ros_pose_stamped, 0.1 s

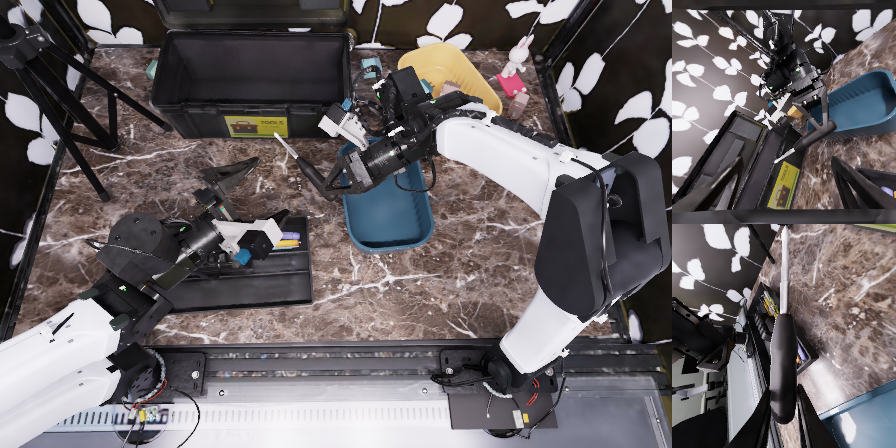R 294 -9 139, -21 80 -56, 57 -37 -74, 25. L 251 84 212, 68 -73 -4, -46 -38 -81, 92. Camera 0 0 700, 38 -3 -93, -1 -100 3
right_pose: {position: {x: 0.2943, y: -0.0092, z: 0.1389}, orientation: {x: -0.825, y: -0.315, z: -0.052, w: 0.467}}
right_gripper: {position: 0.0254}
left_pose: {position: {x: 0.2513, y: 0.0842, z: 0.2116}, orientation: {x: -0.460, y: 0.555, z: -0.691, w: 0.041}}
left_gripper: {position: 0.0922}

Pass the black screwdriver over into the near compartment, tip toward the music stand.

right_pose: {position: {x: 0.2812, y: -0.0130, z: 0.1863}, orientation: {x: -0.791, y: -0.234, z: -0.056, w: 0.563}}
right_gripper: {position: 0.0000}
left_pose: {position: {x: 0.2513, y: 0.0638, z: 0.2295}, orientation: {x: -0.338, y: 0.596, z: -0.726, w: 0.068}}
left_gripper: {position: 0.0928}
